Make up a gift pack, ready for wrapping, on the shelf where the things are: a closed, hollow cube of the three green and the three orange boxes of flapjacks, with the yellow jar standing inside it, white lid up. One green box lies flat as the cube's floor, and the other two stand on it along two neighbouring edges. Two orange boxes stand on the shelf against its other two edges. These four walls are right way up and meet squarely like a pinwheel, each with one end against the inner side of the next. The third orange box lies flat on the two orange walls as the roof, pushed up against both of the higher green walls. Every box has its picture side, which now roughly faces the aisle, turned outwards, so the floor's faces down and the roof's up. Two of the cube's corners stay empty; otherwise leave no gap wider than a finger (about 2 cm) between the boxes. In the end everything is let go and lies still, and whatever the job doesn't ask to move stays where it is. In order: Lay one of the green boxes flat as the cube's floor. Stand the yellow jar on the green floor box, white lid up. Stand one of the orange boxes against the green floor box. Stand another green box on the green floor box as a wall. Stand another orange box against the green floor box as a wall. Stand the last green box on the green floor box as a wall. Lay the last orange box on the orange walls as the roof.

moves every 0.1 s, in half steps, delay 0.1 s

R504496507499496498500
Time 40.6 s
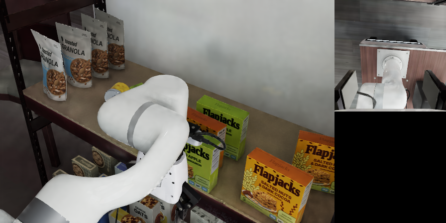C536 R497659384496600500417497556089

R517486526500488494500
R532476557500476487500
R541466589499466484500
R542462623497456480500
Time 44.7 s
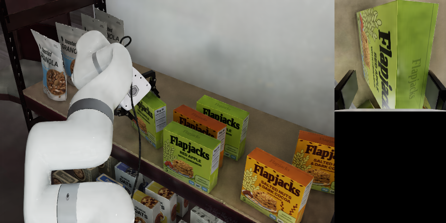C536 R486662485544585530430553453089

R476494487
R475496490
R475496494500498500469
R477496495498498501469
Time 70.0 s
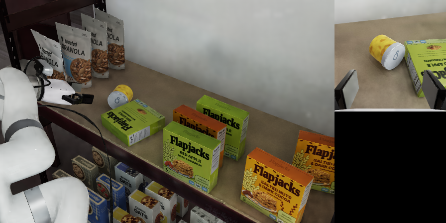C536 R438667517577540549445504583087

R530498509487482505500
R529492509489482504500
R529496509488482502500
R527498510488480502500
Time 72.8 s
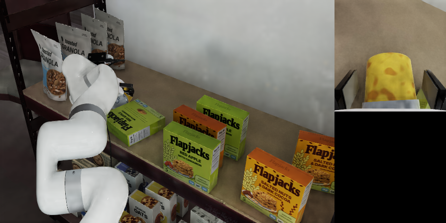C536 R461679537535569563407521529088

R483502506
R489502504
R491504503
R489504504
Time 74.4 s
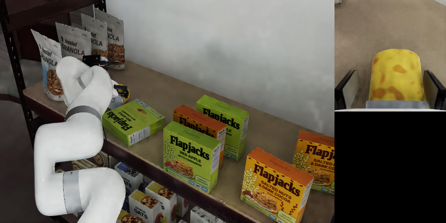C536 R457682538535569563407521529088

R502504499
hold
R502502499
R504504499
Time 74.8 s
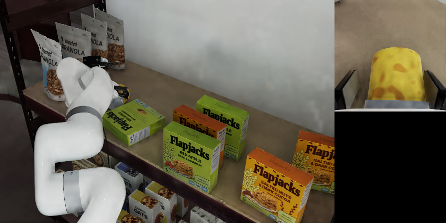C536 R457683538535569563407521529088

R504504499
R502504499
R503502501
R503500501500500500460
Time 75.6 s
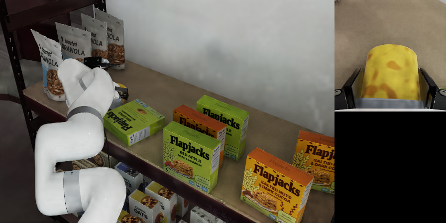C536 R457683538535569563407521529074

R500500500500500500460
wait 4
R500490500
R500480500
R499474503
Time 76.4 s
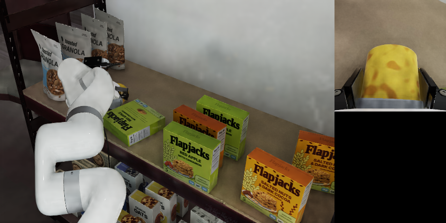C536 R458682538535569563407521529074

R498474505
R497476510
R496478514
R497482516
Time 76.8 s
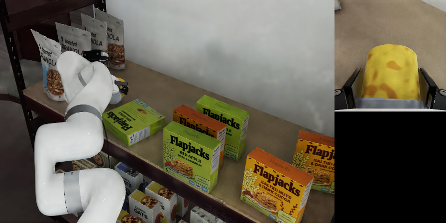C536 R457677539535569563407521529074

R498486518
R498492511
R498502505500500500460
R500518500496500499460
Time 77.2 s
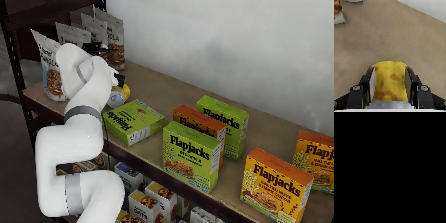C536 R457671541535567565406520529033

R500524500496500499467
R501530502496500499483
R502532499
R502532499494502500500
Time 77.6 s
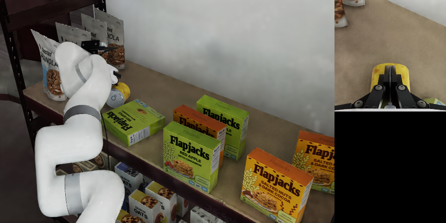C536 R456670542534567566406520529000

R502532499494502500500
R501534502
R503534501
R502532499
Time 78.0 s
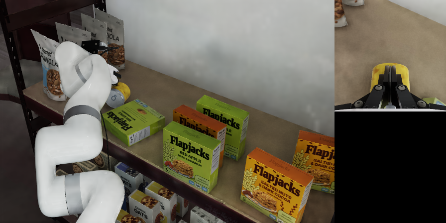C536 R457670541534567566406520529000

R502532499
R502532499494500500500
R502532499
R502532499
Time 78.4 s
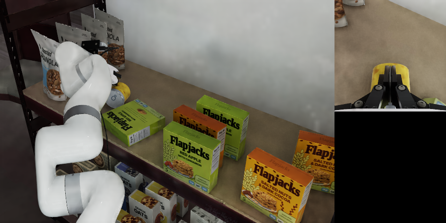C536 R457670541534567566406519529000

R502532499
R501522497
R502510495
R501504489
R499498485
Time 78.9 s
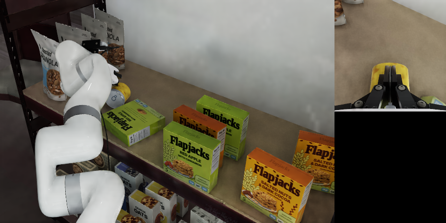C536 R457669540534568564406520529000

R499494479
R500492477
R501488472500500500540
R501486472502502499540
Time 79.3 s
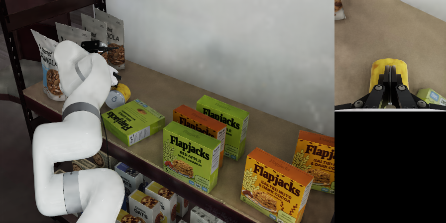C536 R457669536534569563406520529007

R498486471504506499540
R495486472508510497540
R488488472512516498540
R485494474515520499537
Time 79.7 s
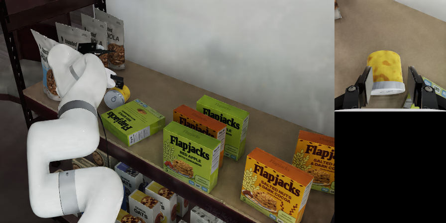C536 R456667531541565564410519538066

R483496474514520497522
R485498475514520497510
R483498476516520497500
R485498475516522497500
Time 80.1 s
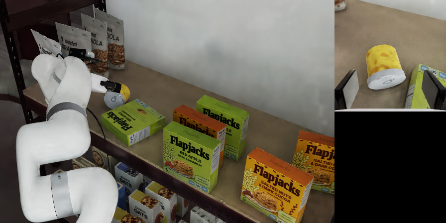C536 R454667526551558564417516553087

R483498476514522497500
R484498478514522497500
R482500479516520497500
R482502479514520497500
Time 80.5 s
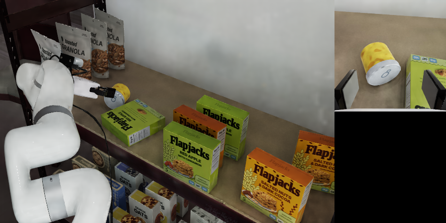C536 R451666521564548560429509570087

R489504487508512499500
R489502491508510499500
R491500486510514499500
R485502488509512497500
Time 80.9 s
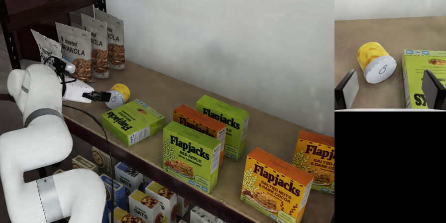C536 R449666518570544556436504577087

R490502489508512497500
R490502489508512499500
R490502489508512499500
R492502490506510498500
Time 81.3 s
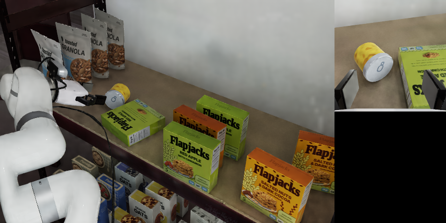C536 R447666515576539552444500583087

R491502493506508498500
R493502492506508500500
R494502494506508500500
R494500494506508498500
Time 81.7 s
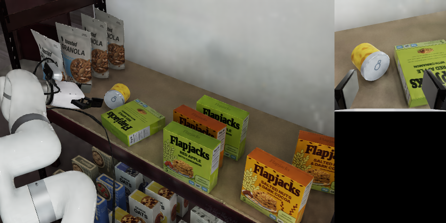C536 R446666513580536548450496587087

R494502494504506499500
R494502496504504499500
R497500497504504499500
R495500498503504501500
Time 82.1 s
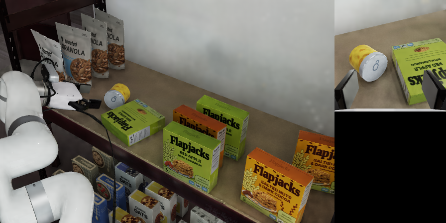C536 R445666511582534546454494588087

R497500497503504501500
R497500497502504499500
R496502495502504499500
R495502498504504499500
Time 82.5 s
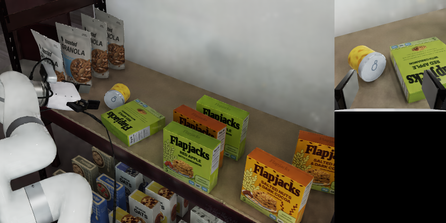C536 R445666510584533543457492590087

R497500497504504499500
R497502497
R497500497502504499500
R496498495504506501500
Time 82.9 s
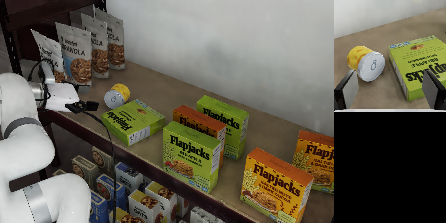C536 R444666510585532542459491591087

R495502498
R497502497502504499500
hold
R496502501
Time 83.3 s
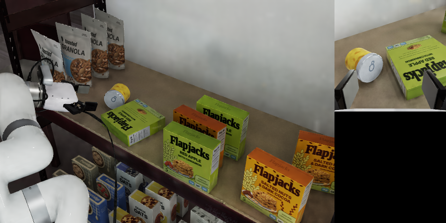C536 R444666509586531540462489592087

hold
hold
hold
R505502509492490501500
R511506519484478501500
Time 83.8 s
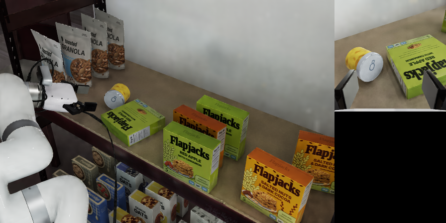C536 R443667510585532542458491590087

R519502519482476502500
R519498517482478502500
R519500517482478502500
R517504519482476502500
